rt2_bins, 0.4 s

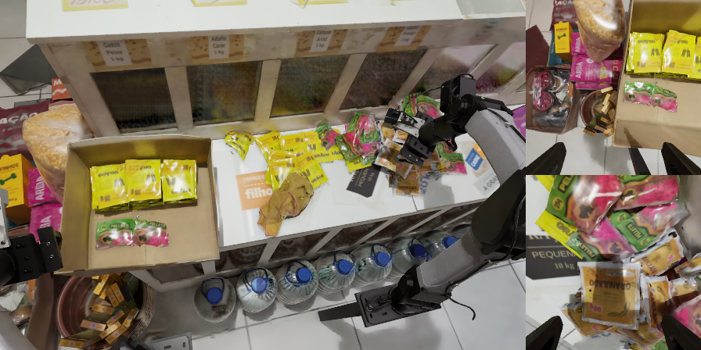R 374 -427 127, 29 3 -96, 75 -63 20, 91. L 221 430 257, 56 2 -83, 5 -100 1, 90. Camera 19 134 815, 42 -19 -89, -21 -97 11

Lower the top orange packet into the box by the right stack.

0 127 136 98 103 101 130 0 128 128 128 128 128 128 4
